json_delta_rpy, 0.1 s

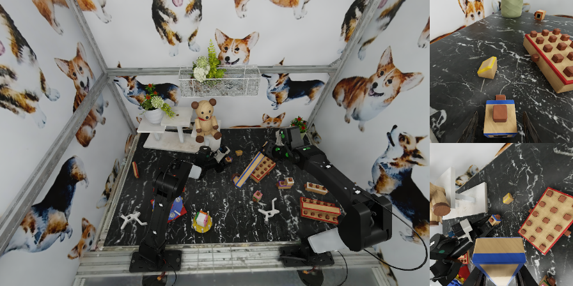R 387 -169 218, 61 37 -70, -18 -80 -58, 31. L 472 -14 39, 45 -81 -39, -88 -48 -1, 50. Camera -130 71 884, 65 -2 -76, -3 -100 0

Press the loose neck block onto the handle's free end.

{"right": {"grip": 0.00}, "left": {"grip": 0.54}}
